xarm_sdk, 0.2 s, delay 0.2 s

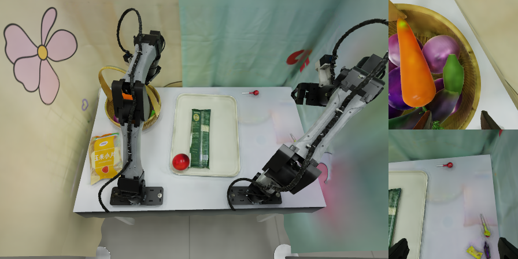R 251 -358 332, 61 7 -79, 0 -100 -9, 93. L 468 224 147, 14 32 -94, 87 -50 -4, 50. Camera -199 30 902, 49 -2 -87, -1 -100 2
right.set_servo_cartesian([250.8, -357.8, 331.7, -173.2, -37.5, -4.3])
right.set_gripper_position(845)
left.set_servo_cartesian([467.9, 223.8, 147.0, -177.3, -20.5, 59.2])
left.set_gripper_position(460)

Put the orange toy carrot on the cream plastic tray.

right.set_servo_cartesian([250.7, -357.7, 331.9, -173.2, -37.6, -4.3])
right.set_gripper_position(850)
left.set_servo_cartesian([432.7, 266.8, 137.2, -172.3, -18.3, 66.3])
left.set_gripper_position(453)
